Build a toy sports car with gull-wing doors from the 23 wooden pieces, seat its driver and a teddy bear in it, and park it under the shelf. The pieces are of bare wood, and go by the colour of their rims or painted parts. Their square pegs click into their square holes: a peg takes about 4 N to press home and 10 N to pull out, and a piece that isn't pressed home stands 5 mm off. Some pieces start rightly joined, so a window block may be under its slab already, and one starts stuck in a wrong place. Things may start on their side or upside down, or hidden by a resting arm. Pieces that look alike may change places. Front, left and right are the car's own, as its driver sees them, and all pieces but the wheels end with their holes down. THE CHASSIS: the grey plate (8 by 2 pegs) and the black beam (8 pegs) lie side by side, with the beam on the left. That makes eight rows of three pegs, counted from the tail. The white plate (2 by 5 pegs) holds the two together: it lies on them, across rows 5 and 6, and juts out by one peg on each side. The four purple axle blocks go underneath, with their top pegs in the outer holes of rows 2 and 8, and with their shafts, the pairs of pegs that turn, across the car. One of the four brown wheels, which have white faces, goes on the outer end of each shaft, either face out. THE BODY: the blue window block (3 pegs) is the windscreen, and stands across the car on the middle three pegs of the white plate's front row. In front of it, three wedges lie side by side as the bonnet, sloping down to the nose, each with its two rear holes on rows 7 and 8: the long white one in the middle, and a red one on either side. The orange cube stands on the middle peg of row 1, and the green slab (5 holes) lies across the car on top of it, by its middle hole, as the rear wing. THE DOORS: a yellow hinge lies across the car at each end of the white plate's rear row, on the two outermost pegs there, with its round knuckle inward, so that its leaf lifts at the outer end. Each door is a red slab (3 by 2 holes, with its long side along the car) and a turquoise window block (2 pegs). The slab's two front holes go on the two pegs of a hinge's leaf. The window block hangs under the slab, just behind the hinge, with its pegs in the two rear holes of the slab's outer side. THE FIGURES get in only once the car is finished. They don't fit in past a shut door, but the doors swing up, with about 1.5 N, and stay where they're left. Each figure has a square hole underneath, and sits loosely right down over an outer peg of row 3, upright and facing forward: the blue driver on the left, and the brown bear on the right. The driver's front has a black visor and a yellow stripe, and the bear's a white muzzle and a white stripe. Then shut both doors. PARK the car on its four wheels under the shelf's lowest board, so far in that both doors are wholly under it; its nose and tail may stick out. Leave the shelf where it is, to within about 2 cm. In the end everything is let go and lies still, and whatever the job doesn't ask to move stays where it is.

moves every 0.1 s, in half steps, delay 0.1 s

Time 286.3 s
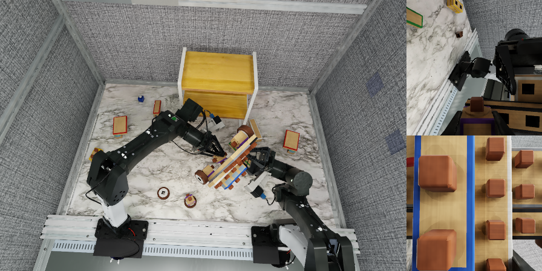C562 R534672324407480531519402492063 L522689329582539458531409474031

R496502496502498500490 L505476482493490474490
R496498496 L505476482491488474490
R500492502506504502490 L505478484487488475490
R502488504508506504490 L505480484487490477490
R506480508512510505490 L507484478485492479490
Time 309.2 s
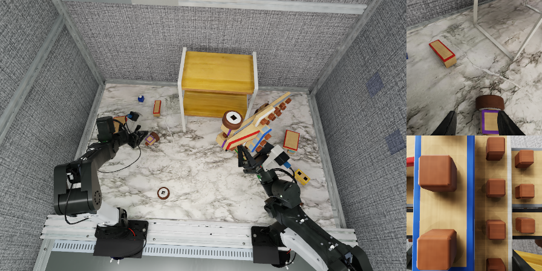C562 R538660332449452571575516564063 L441724376552558563579496438045

L496502436437504558500
L493524438447504547500
L491542446458504536500
L488554461469502524500
L489544477481500517500
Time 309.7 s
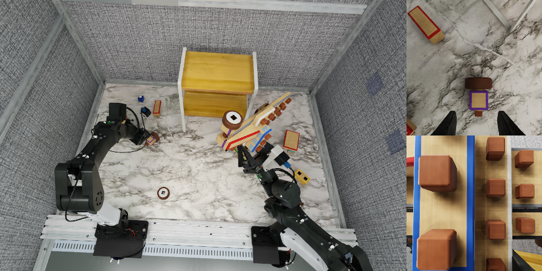C562 R538660332449452571575516564063 L443725370535584541577499437045

L492518492493500510500
L496506498498502506500
L498504498
L500504498
L500502498
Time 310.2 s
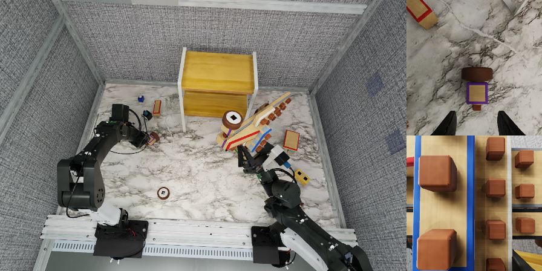C562 R538660332449452571575516564063 L442728369531588537578499437045

L500504498
L500504498
L498504498
L500504498
L500504498
L498502498
L498504498
L500504498
L500504498
L500504498
L498504498
L498504498
L500502498
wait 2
L504514502498500502508
L506526504498502504508
L511542509
L513552513
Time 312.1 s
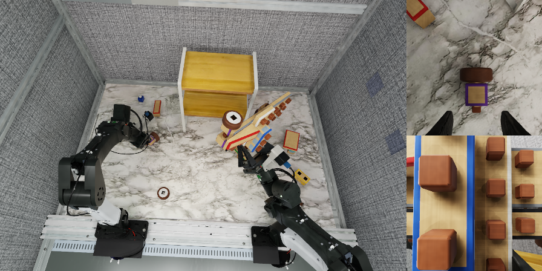C562 R538660332449452571575516564063 L443730369531588535577499436052

L511554517
L509550520
L507534520
L505524518
L503510514
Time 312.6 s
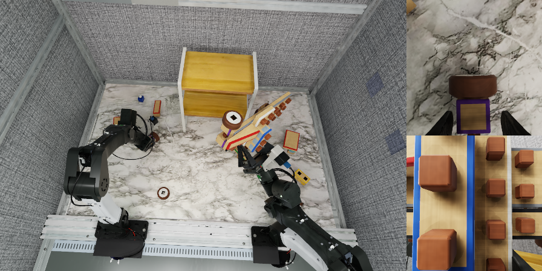C562 R538660332449452571575516564063 L445741370530589533576499435052

L501504510
L500502506
L500502504
hold
L500504500
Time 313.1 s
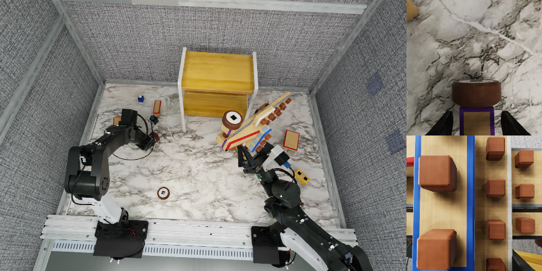C562 R538660332449452571575516564063 L445741372530589535576500435052

L500504500
L500504500
L500504500
L500504498
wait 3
L500502500498500500460
L500502500498500500460
L500502500500500500466
L500502500500500500470
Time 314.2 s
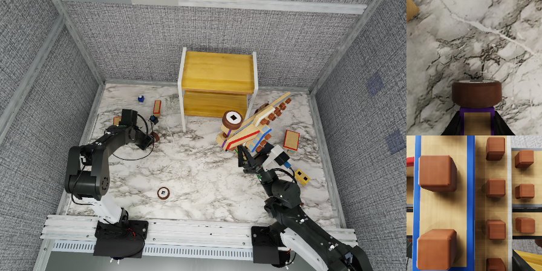C562 R538660332449452571575516564063 L445741372530589535576500435031

L500502500498500500470
L500502500498500500470
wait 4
R494492500498498504490 L500490500
R490484501499496510490 L500476500
R476464499493492524490 L502440498
R468442498490488537490 L504406500500498498490
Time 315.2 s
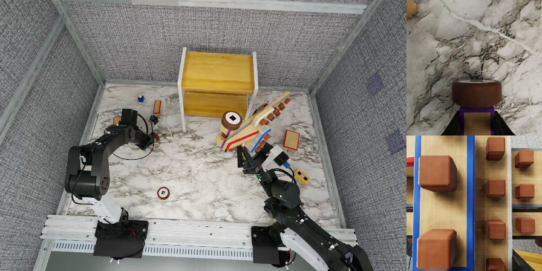C562 R536660331448452571574517565063 L445741371530589534576499435031

R458412494485484555490 L538366494491490478490
R459394490482484567490 L567340482482480461490
R457398488476484573490 L594330461469474446490
R461410486470484576490 L605336438454470436490
R461428482464484572490 L604344418442468435490
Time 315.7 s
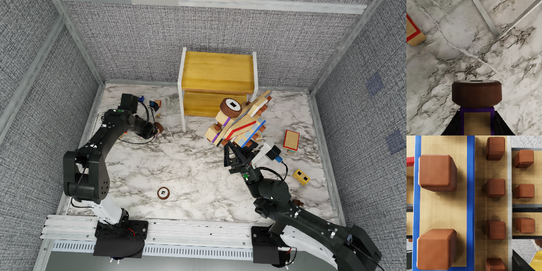C562 R523648328453446570553546571063 L454719372540587529580482443031

R461440478460482570490 L599344406436468435490
R459452474458480566490 L594342395433470440490
R454464470455480563490 L588340387429470442490
R448480465451478557490 L580348383433474448490
R442494459449476553490 L572358382435476454490
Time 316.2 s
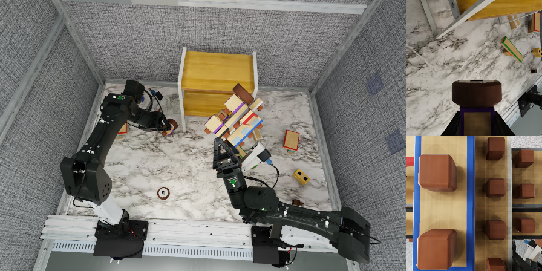C562 R513637320467447578514579560063 L472695360564576509575440474031

R437508453449474547490 L562402392454484466490
R431518450446474543490 L555440407473490477490
R427532446446474539490 L540466432487494485490
R423542442444474535490 L526478457495496488490
R428562468451478527490 L513476483501496488490
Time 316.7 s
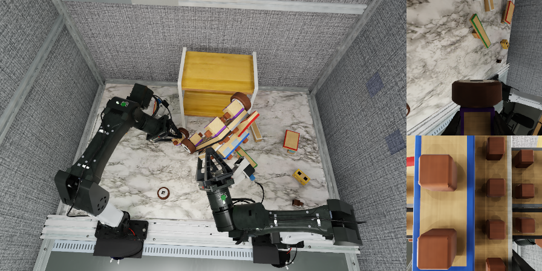C562 R504637309471464589471592527063 L483685344573568496568427496031

R436578496459482520490 L508474492505498490490
R450588529469488512490 L503472490505500490490
R461590548476490505490 L501470490507500490490
R465586548482490497490 L501470488507500490490
R468582536485488491490 L501470488507502490490
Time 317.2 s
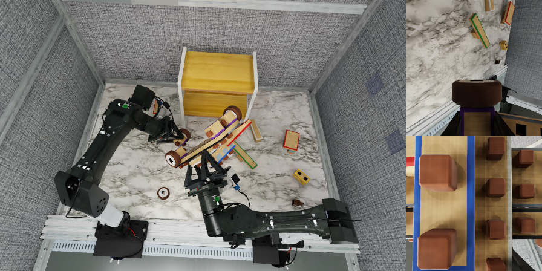C562 R500647312474481595446584502063 L484685344573568496568427499031

R465562516491484486490 L501470486507502490490
R466544506497482486490 L501470486507502490490
R468530498501482484490 L501470486507502490490
R472522498501484482490 L501470486508502492490
R476518495503486480490 L501470486508502492490
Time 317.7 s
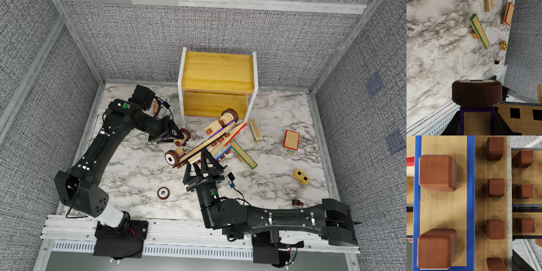C562 R499655316474486596443582497063 L484685344573568497568427499031

R478516495503486480490 L501470486508502492490
R478514497503488482490 L501470486508502492490
R480514497503488482490 L501470486507502490490
R480514497503488482490 L501474488508502492490
R480514495505488480490 L502482492504502494490
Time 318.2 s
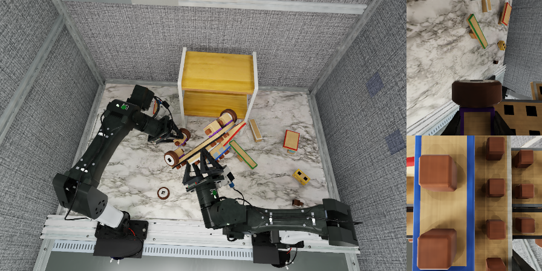C562 R499655316473487595443582496063 L484683343574567498567426498031

R480514495505488480490 L502494498
R480514495505490480490 L502496498
R480512495503490480490 L502496498
R480512495503490482490 L502496498
R480512497503490482490 L500496498
R480512497505490482490 L502496498
R480512497505490482490
R480512495503490482490
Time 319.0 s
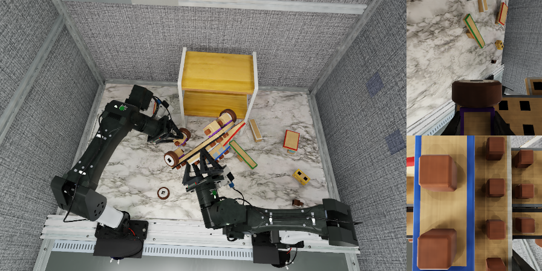C562 R499655316473487595443582495063 L485682342575566498566425497031

R480512497503490482490
R480512497505490480490
R480512495505490480490
R480512495505490480490
R480512497503490480490
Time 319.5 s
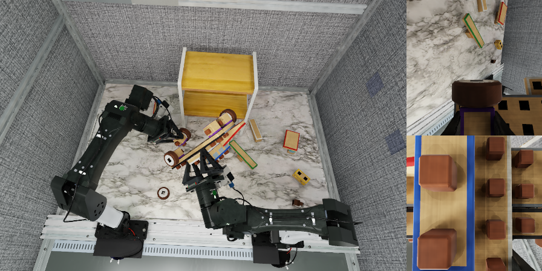C562 R499655316473487595443582495063 L485682342576565498565424497031

R480512495503490480490
R480512497505490480490
R480510497505490482490
R480510495503490482490
R480510495505490482490
R482510495505490482490
R482510497503490482490
R480512497503490482490
R480512495505490482490
R480510495505490482490
R482510497505490482490
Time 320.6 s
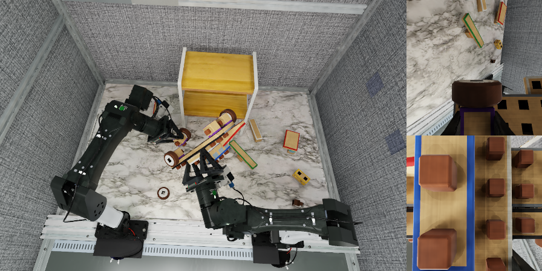C562 R499655316473487595443582495063 L485681342576565498565424497031

R480512497505490480490
R480512497505490480490
R480512497505490480490
R480512495503490480490
R480512497503490480490
R482512497503490482490
R486508497503492486490
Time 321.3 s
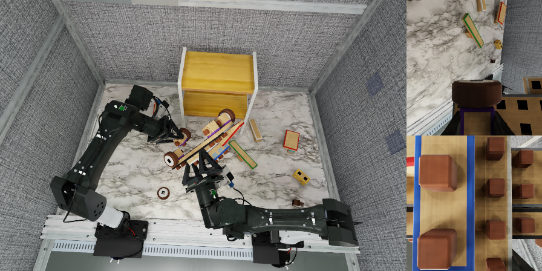C562 R498656316472487595445583495063 L485681342576565498565424497031

R488508497503492486490
R488508497503492488490
R488508497503494488490
R490508497503494488490
R490508497503494488490
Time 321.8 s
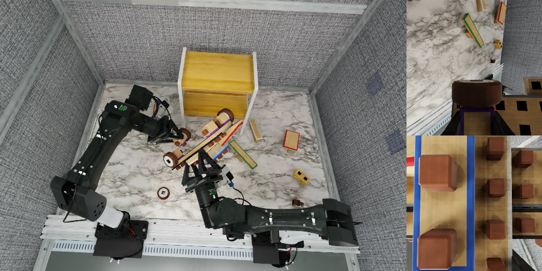C562 R498656316471487595445584495063 L485681342576565498565424497031

R490508497503494488490
R490508499503494488490
R490508497503494488490
R490508497501494488490
R490506497501494488490
R490506497501494488490
R490506497501494488490
R490506497501494490490
R490506497501494490490
R490506497501494490490
R490506497501494490490
R490504497501494490490
R490504497501494490490
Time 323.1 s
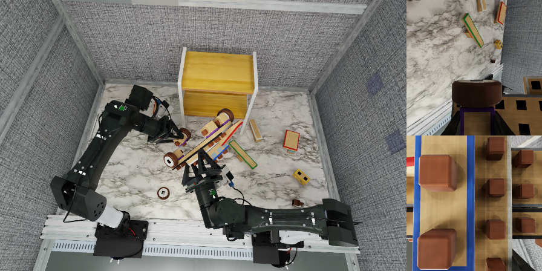C562 R497656316471487595446584495063 L485681342576565498565424496031

R490504499501494490490
R492502498502494492490
R494502498502496492490
R494502498502496494490
R494502498502496494490
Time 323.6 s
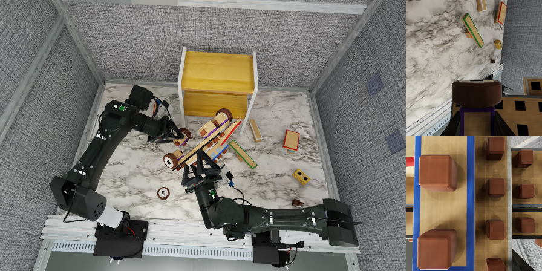C562 R497657316469487594448585494063 L485681342576565498565424496031

R494502498502496494490
R496502498502496494490 L508506496500502500490
R496502498502496494490 L521518485498508500490
R496502498502498494490 L529524478496510500490
R494502498502498494490 L523516483498508500490
R494504498502498494490 L512506493
R494502498502498494490 L504498502
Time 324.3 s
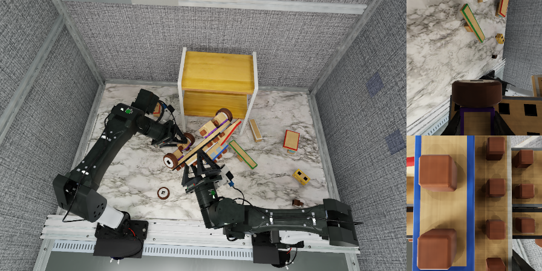C562 R497657316469487594448585494063 L488685339575565493565424494031

R494504498502498494490
R496504498502498494490
R494502498502498494490
R494504498502498494490
R494504498502498494490
R494504498502498494490
R494504498502498494490 L502500498
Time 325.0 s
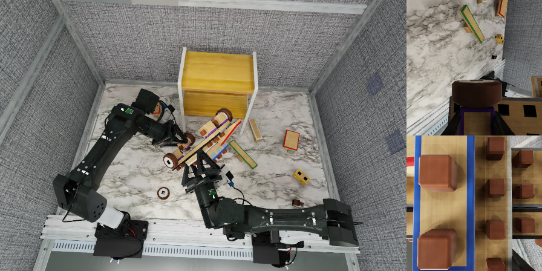C562 R497656316469487594448585494063 L488685339576565494565424494031

R494504498502498494490 L504500496
R494504498502498494490 L506502494
R494504498502498494490 L506504494
R494498498502496498490 L505506490498500500490
R492492498502494502490 L507506486496500500490
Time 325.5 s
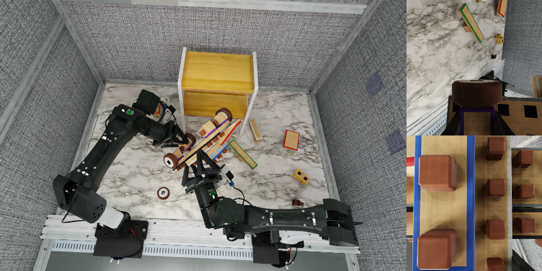C562 R497656316469487594449586495063 L489685339576565493565424494031

R490484497502490508490 L507506480492502500490
R488476495503488514490 L509504473488504499490
R488484497503490510490 L510498469488506497490
R488494499502490506490 L512490463488508495490
R488500501502492502490 L516484457487510491490
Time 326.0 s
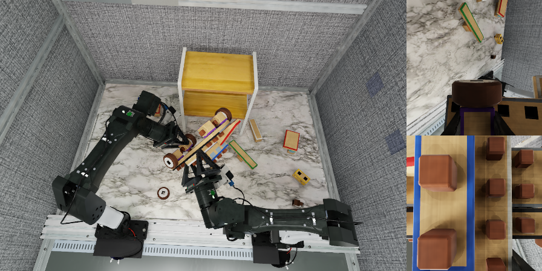C562 R497656316468487594449586495063 L489685338576565494565424496031

R486508503500494498490 L517478453487510489490
R488512505500496496490 L516476455487510489490
R488516505500496494490 L517474453487512487490
R488516505500496494490 L518474455487512487490
R488516505500496494490 L518474455487512487490
R488514505500496496490 L516474457479514483490
R488512503 L516476459471516478490
R486508503500494500490 L516480461465518474490
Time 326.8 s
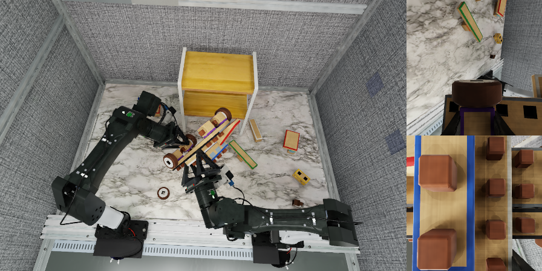C562 R496656316468487594449586495063 L490685338576564493564423496031

R488504503500494500490 L518484465458520470490
R488500501500494504490 L518488467458520472490
R488494499500492506490 L516488469459518474490
R486482495503488512490 L514494467457516478490
R486472493503486518490 L514500469459516480490
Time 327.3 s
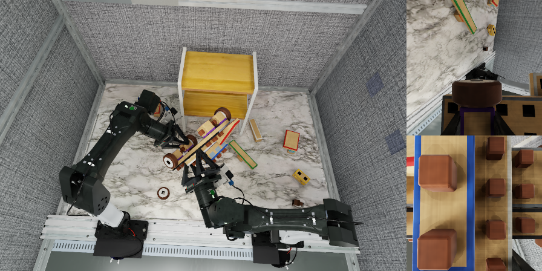C562 R496657316467487594450586495063 L490686338581556482557418501031

R483456489505482526490 L514502463465512488490
R481442485508478532490 L516506459472510496490
R483434485508474538490 L517506453476510499490
R483428483508472542490 L519506449474512497490
R487428483508472544490 L517508451476510495490
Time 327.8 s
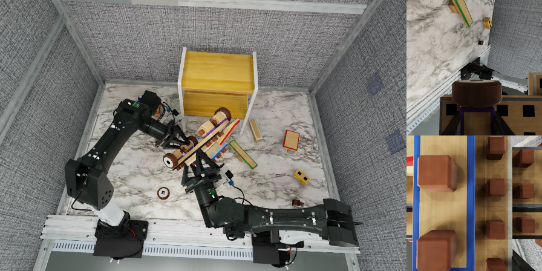C562 R496656316467487594449586494063 L491687337583551475553416505031

R489430483508472544490 L516506455476510493490
R489434485506476542490 L512506461482506495490
R487432487504480542490 L512502461482504497490
R483430487504480538490 L512500461482504501490
R479426487504480536490 L512496461482504507490
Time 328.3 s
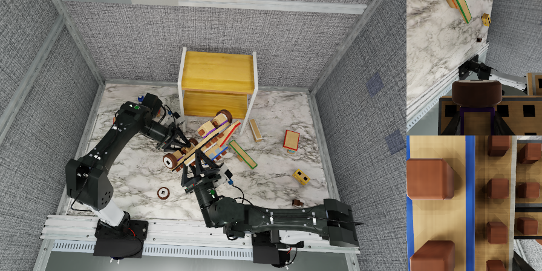C562 R496657316465486593449586494063 L491688336584548474552415507031

R477428485508478534490 L512496461482508509490
R477430481510478532490 L512494463481510511490
R479432479514476531490 L512496463478510509490
R481438477516476529490 L514502465474510507490
R481442477514478531490 L514508463474508503490
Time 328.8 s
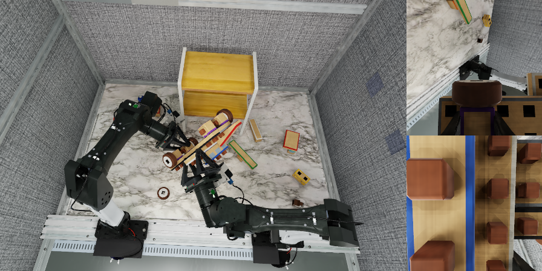C562 R496655316466485593448585495063 L491686336583550474553415506031

R481446479510478534490 L514514461474506501490
R481446483506478534490 L512514461476508501490
R483444487504478534490 L512514461478508501490
R487458491501484526490 L508510471484506501490
R490476495499490516490 L505508484488502501490
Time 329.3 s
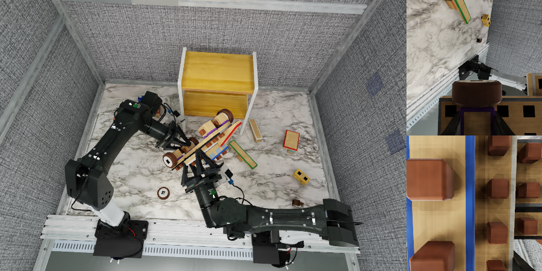C562 R496655316465484592448585495063 L492686336583549474553415506031

R498494498496498504490 L502506496496500500490
R504514502496506492490 L499502510502498500490
R504512502496506494490 L498500508
R504510502496506494490 L498500506
R504510502496506494490 L498500506
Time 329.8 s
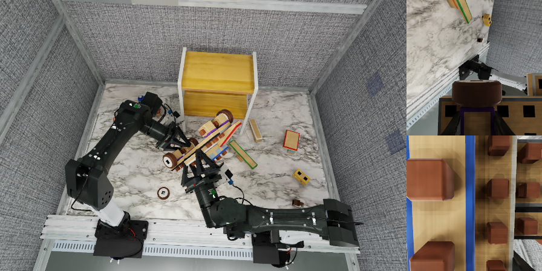C562 R496656316465485593448585494063 L491687336583550474553415507031

R504510502496506494490 L500500506
R504510502496506494490 L500500506
R504510502496506494490 L500500506
R504510502496506494490 L498500506
R504510502496506494490 L498500506
R504510502498506494490 L500500506
R504510502498506494490 L500500506
R504510502498506494490 L500500506
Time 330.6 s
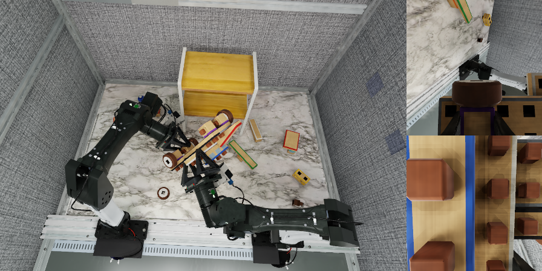C562 R496656316466486593448585494063 L491687336583550473553415507031

R504510502498506494490 L500500506
R504510502498506494490 L500500506
R504510502498506494490 L500500506
R504510502498504494490 L500500506
R502510502498504494490 L500500506
R502510502500504494490 L498500506
R502510502500504494490 L500498506
R502510502500504494490 L500498506
R502510502500504494490 L500498506
R502510502500504494490 L500498506
R502508502500504494490 L500498506
R502510502500504494490 L500498506
R502508502500504494490 L500498506
R502508502500504494490 L500498506
R502508502500504494490 L500498506502500500515
R502510502500504494490 L500498504502500500515
